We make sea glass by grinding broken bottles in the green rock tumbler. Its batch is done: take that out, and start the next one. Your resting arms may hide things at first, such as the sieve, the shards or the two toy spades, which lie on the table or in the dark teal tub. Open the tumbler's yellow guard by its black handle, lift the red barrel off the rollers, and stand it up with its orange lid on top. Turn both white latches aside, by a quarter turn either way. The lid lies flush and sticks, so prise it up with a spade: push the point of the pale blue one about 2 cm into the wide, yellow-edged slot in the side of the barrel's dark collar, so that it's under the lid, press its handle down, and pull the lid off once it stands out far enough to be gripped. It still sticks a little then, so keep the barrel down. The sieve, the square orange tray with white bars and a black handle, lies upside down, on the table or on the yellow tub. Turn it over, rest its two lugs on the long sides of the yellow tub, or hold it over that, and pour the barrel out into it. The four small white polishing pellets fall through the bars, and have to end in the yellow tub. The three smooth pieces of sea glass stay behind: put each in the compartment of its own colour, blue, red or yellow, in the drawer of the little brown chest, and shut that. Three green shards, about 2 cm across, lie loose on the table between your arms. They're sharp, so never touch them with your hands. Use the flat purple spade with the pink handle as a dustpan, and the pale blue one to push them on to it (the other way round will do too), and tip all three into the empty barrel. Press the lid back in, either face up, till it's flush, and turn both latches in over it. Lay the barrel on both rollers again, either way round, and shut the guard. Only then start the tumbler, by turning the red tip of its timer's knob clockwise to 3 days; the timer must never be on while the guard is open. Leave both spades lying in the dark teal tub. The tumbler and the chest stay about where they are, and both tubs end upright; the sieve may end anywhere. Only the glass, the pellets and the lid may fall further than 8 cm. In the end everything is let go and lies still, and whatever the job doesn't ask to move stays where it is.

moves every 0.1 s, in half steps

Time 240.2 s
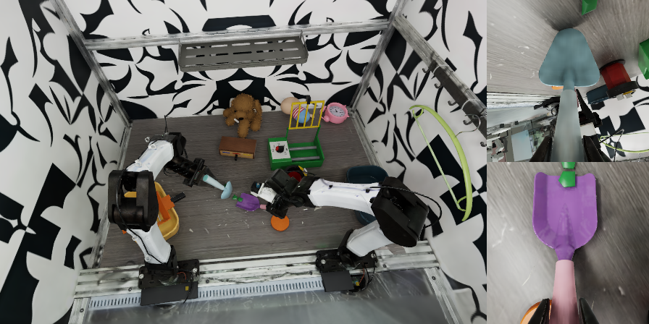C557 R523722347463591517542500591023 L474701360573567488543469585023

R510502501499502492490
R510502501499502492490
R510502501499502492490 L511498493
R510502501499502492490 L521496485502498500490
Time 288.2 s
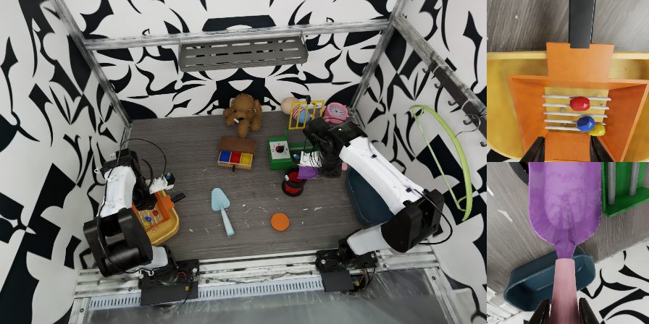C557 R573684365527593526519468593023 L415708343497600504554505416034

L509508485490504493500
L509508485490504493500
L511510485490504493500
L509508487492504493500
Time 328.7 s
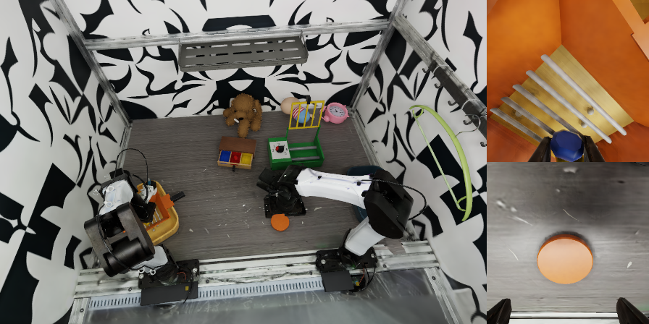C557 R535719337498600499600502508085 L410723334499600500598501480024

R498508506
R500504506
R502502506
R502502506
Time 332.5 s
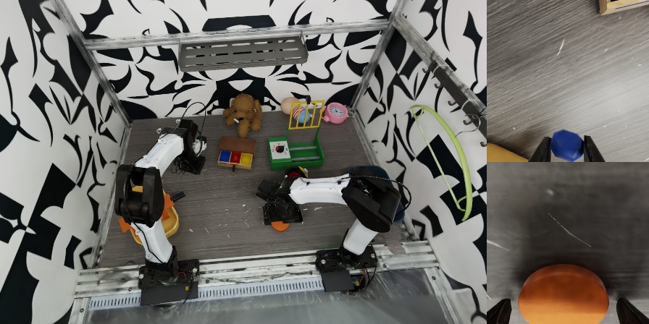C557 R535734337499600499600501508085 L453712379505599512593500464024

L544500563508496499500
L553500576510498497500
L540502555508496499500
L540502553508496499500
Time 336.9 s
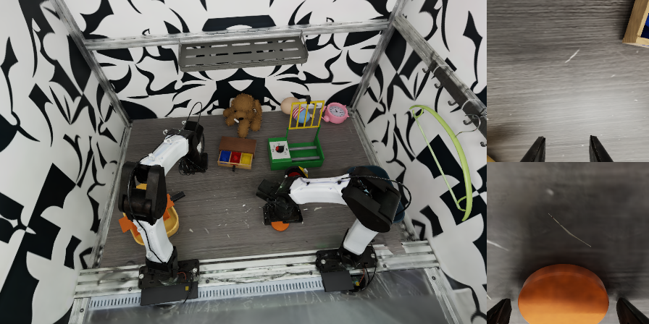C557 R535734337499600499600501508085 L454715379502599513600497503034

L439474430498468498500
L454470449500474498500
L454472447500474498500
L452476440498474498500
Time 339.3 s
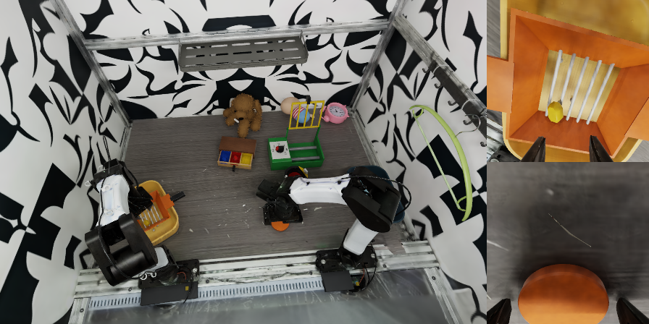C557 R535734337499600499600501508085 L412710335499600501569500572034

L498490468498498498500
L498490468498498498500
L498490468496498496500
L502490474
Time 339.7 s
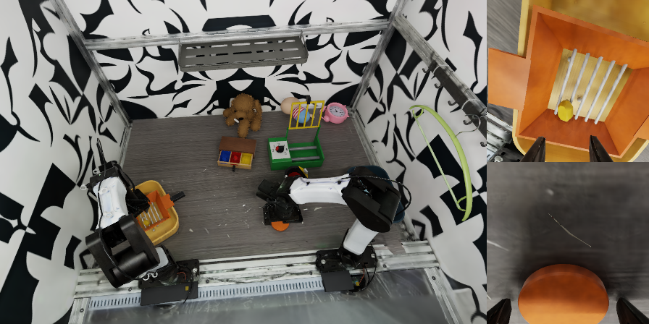C557 R535734337499600499600501508085 L410710332499600501566500575034

L506492478
L509490483
L509490485
L509490485
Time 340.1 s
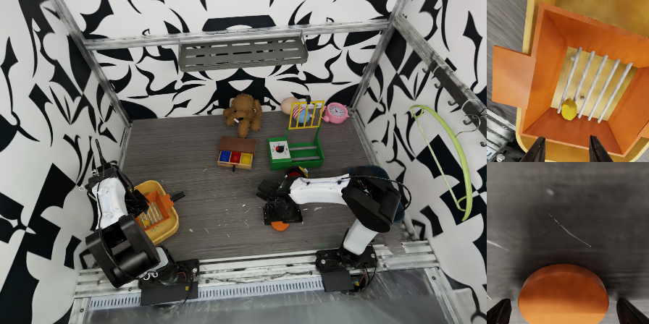C557 R535734337499600499600501508085 L409710331499600500566500575034

L509490487
L509492489
L507494492
L504496496
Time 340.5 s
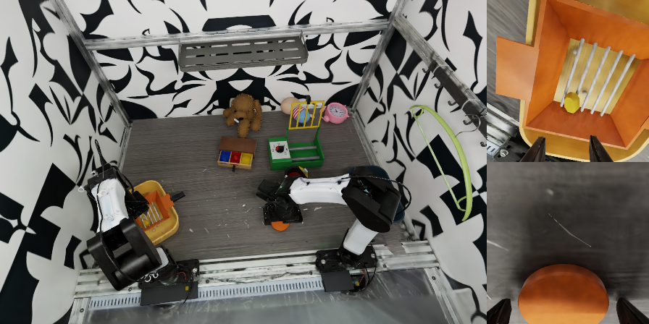C557 R535734337499600499600501508085 L410709329500600499567501574034

hold
hold
hold
hold
R500498500500500500495 L502520504
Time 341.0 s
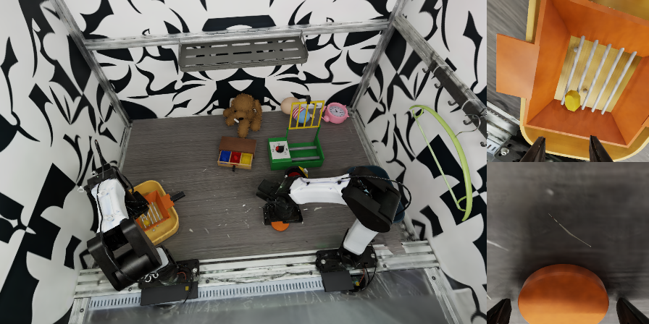C557 R535734337499600499600501508085 L410709329500600499567501574034

R500498500500500500495 L502538506
R500498500500500500494 L502538506
R500500500500500500494 L499540510
R500500500500500500494 L497538516
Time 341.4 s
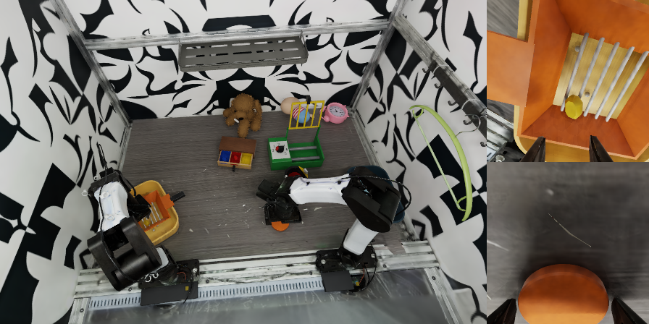C557 R535734337499600499600501508076 L411713328500600499567501574034

R500500500500500500494 L497542514
R500500500500500500494 L497538514
R500498500500500500494 L497532514
R500500500500500500494 L497528512
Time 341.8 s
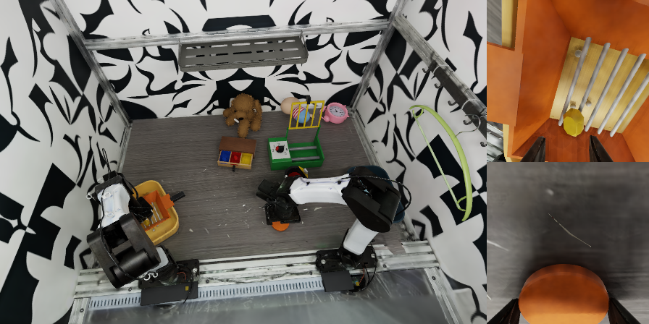C557 R535734337499600499600501508070 L411718329500600499567501574034

R500500500500500500494 L499528510
R500500500500500500495 L499528508
R500498500500500500507 L499528508
L499524508
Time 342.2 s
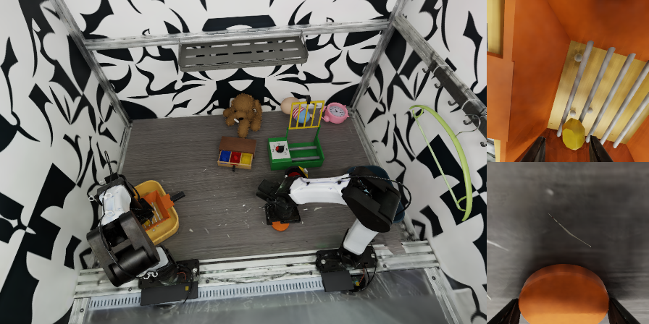C557 R535734337499600499600501508070 L411721329500600499568500574034

L499518508
L499512508
L502510506
L502510504
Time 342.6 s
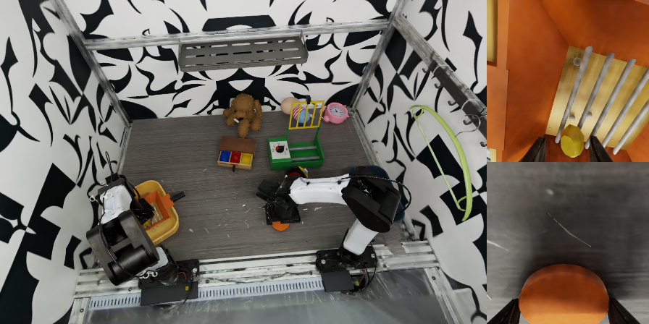C557 R535734337499600499600501508070 L410722330500600500568500574034

L502508502
L502506502
hold
hold
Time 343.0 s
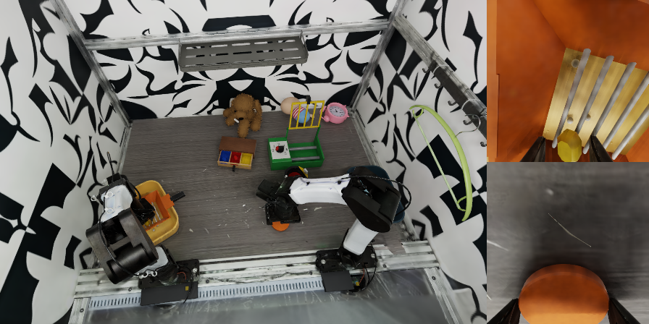C557 R535734337499600499600501508070 L411723330500600500567500574034

hold
hold
R500472502 L500500498500502500495
R498446502 L500500498500502500495
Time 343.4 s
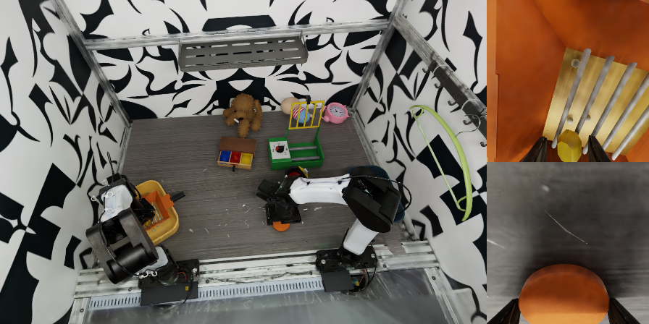C557 R536733337500600498600500508070 L411723330500600500567500574031

R487422515502502502500 L500500498500502500494
R476410524504506504500 L498498500500502500494
R478420525502506502500 L498498500500502500494
R484426525498508498500 L500498500500502500494
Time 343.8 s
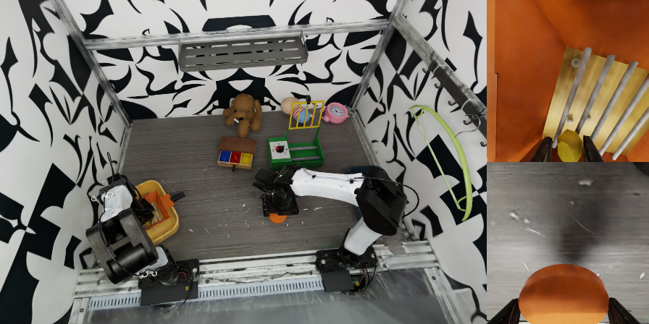C557 R531719340497600501600503507070 L411723330500600500567500574022

R486428529498510496500 L500498502500502500494
R482424533496512496500 L500498502500502502494
R485434541496516494500 L498498500500500502494
R491442547494522494500 L498498500500500502494
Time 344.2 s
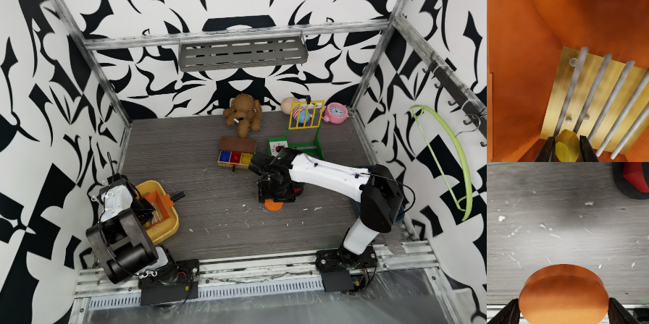C557 R527705347495600502600505501070 L411723330501600500567500574018

R496448552495524492500 L498498500500500502495
R508462563494530494500 L498498500500500502495
R515476571494534494500 L498498500500500502507
R522490564494534494500
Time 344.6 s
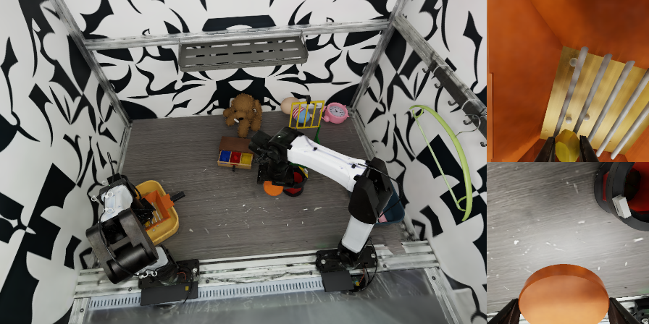C557 R528698357497600502599503486070 L411723330501600500567500574018

R527502566494536496500
R531510568496536498500
R528512564498532498500
R538522559498532500500
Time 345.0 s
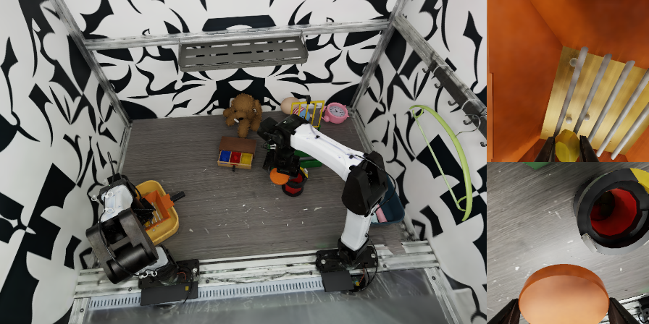C557 R534697367499600500595501468070 L411723330500600500567500574018

R545526547500528500500
R549530544500526500500
R540530535500522502500
R532524526502516502500
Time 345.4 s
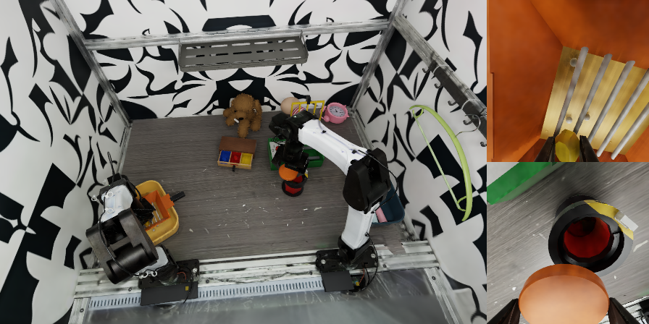C557 R543701372500600499590499455070 L411723330500600500567500574018

R525520520504510504500
R521516514504508504500
R519510513506506504500
R513504513508504507500
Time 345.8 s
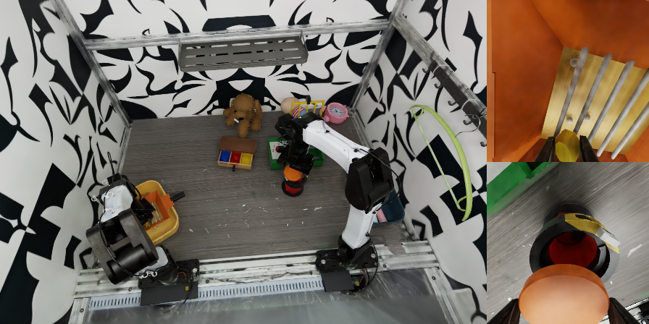C557 R548703373501600498587498451070 L411723330500600500567500574018

R511502513506504504500
R511504513506502504500
R511504513506502504500
R511506511506500504500
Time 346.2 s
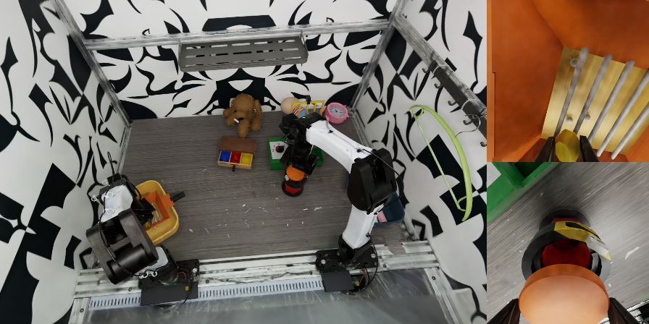C557 R550704374501600498586498448070 L411723330500600500567500574018

R505504510506500504500
R499502510506498504500
R495500510506498504500
R495500508506498504500
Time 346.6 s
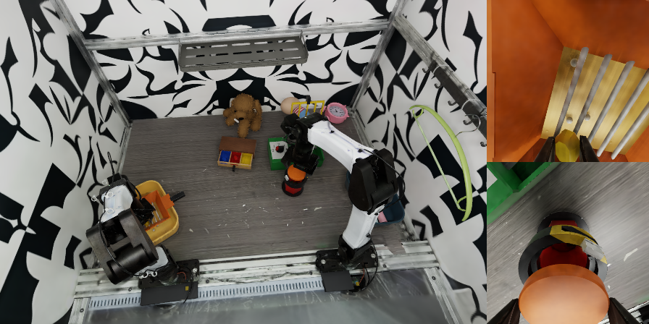C557 R551704374500600498585499448070 L411723330500600500567500574018

R495500508504498504500
R495500508504498504500
R495500508
R498500504
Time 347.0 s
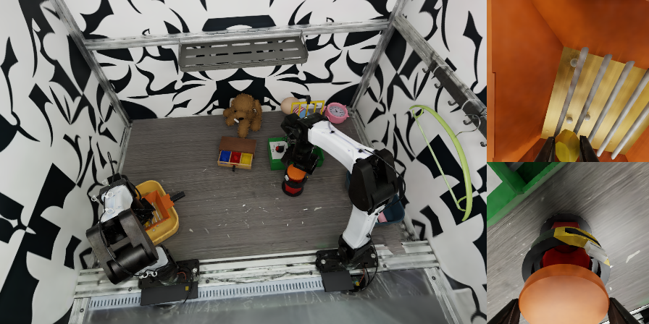C557 R551704375499600500586500448070 L411723330500600500567500574018

hold
hold
hold
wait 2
R502502500 L500482500
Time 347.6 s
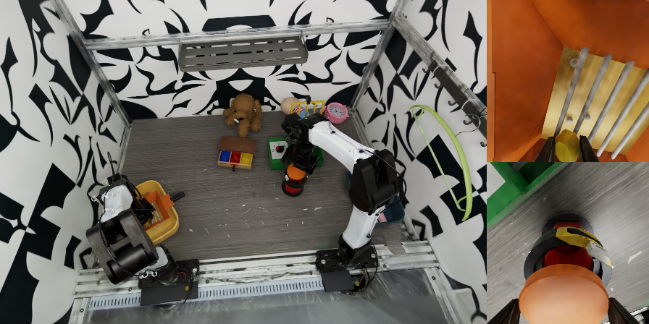C557 R551704375498600500586502449070 L411723330500600500567500574018

R504502498 L500466500
R506506498 L509440509502504500500
R506512498 L521426514502508498500
R504508500 L524448508498506496500
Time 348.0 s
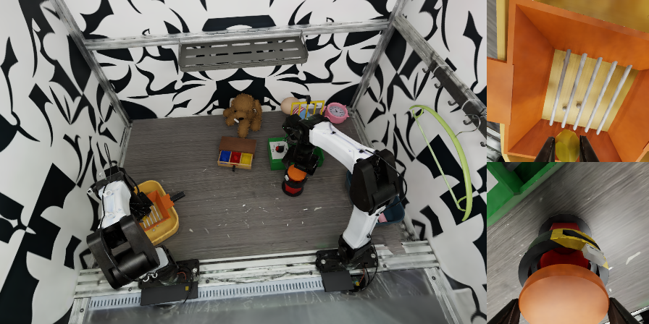C557 R552705374499600499586501448070 L411713333497600503570500571018

R500514502 L541476515498510496500
R498518504 L560500526496516494500
R498524502 L575504543500522496500
R498518502 L550504536502512496500
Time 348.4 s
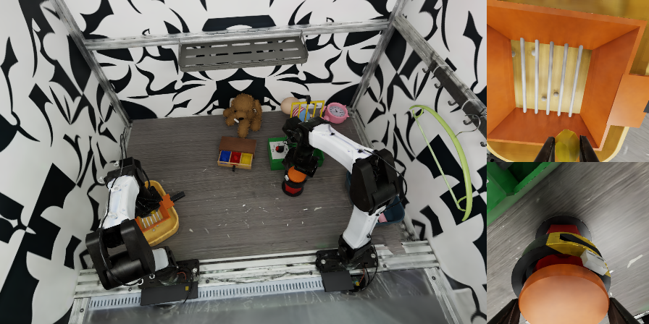C557 R552708374499600499586501448070 L420711337498600503579500561018

R498510504 L547504541504510496500
R498504506 L550506552504510498500
R498502504 L565504567506518498500
L546506553506512498500
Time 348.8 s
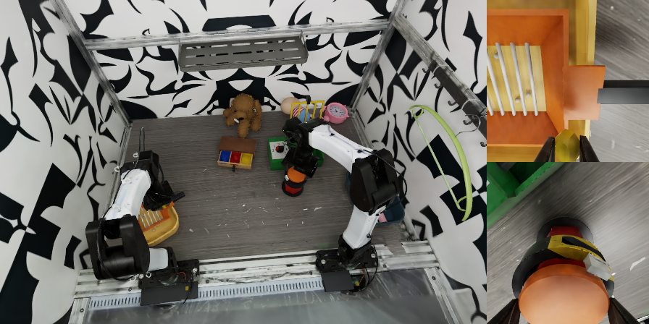C557 R552709375498600500586502448070 L429711343499600503586499552018

L542504553508510499500
L550504554508512499500
L565504567508520499500
L548506554506514498500
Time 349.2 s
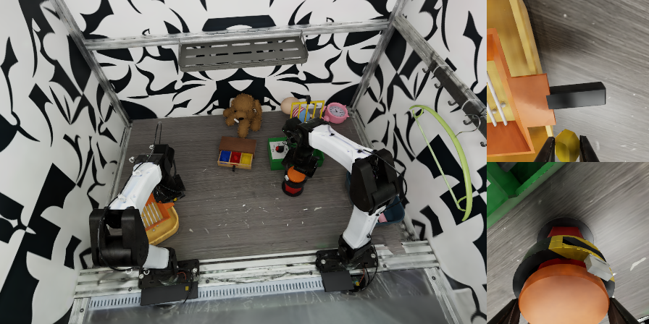C557 R552709375498600500586502448070 L438711350499600506591498542018

L546508553506512498500
L552506556506514498500
L566506565506522500500
L548508552506516498500
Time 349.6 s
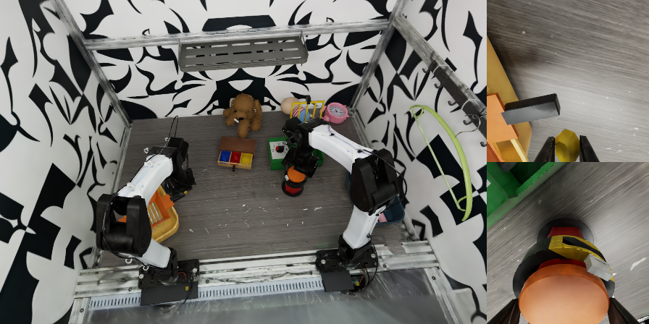C557 R552709375498600500586502448070 L447711358500600508595497532018

L546508551506514500500
L552508554506518500500
L568508565506524500500
L553510550504518498500
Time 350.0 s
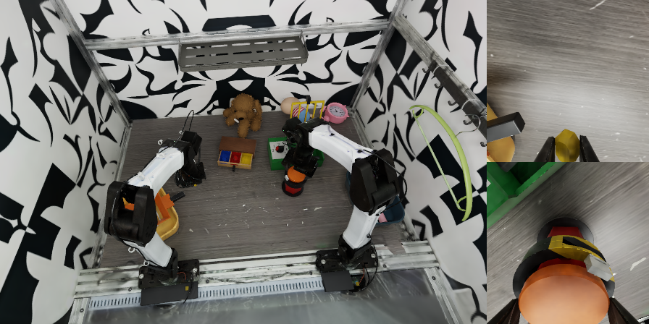C557 R552709375498600500586502448070 L455710365501599511598497522018

L549510550506518500500
L554510554506522500500
L566510565506526500500
L553512550504522500500
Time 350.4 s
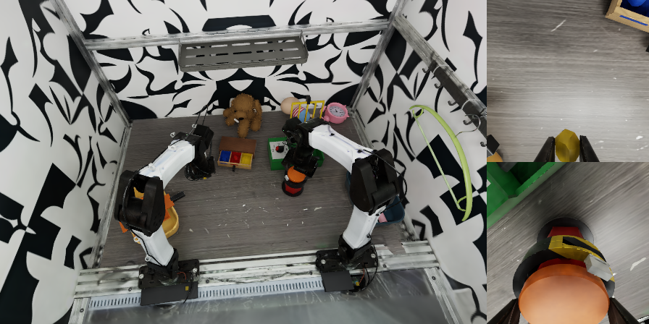C557 R552709375498600500586502448070 L464710373502599513599497511018

L551512548504522500500
L555512550504524500500
L568512563506528500500
L553516544504522502500
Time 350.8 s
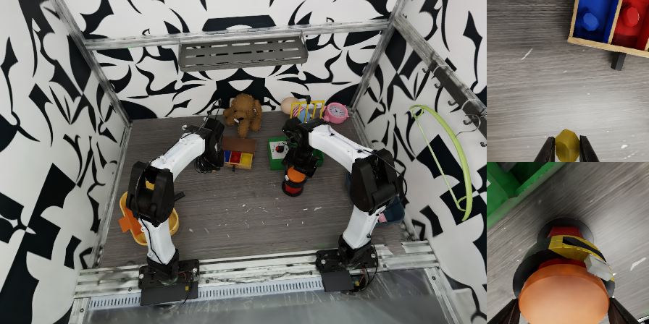C557 R552709375498600500586502448070 L472710381504599517600496500018

L551518542502522502500
L555518546502524502500
L568516561504528502500
L551520542502524502500
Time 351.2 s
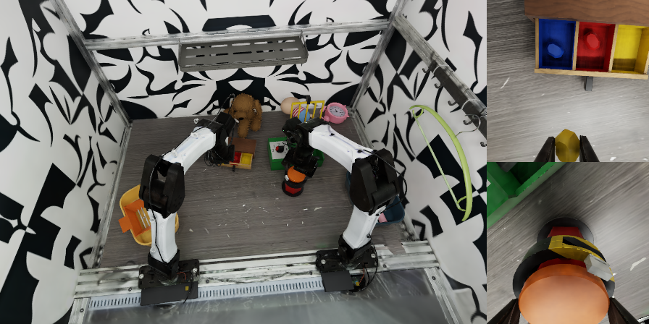C557 R552709375498600500586502448070 L481709389505598520599497488018

L549522538500524504500
L551522540500526504500
L566522557502530502500
L549526538500524502500
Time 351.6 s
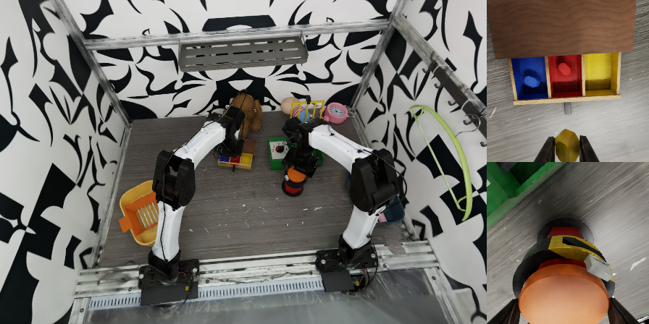C557 R552709375498600500586502448070 L490709397507597522597498477018

L552530534498524504500
L552532534498524504500
L559530544500526502500
L542534525498522504500
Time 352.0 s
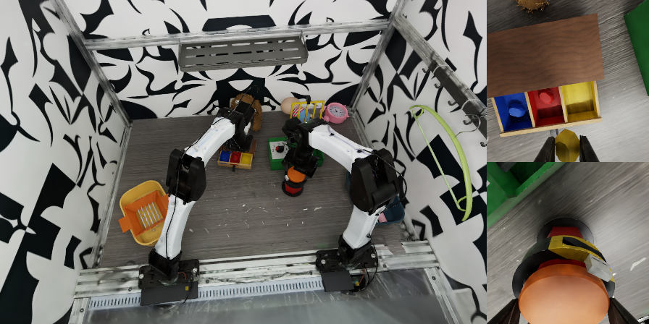C557 R552709375498600500586502448070 L498710404509597524594500466018

L525548510496516504500
L514556503494510504500
L514558507496508502500
L514566507496506502500
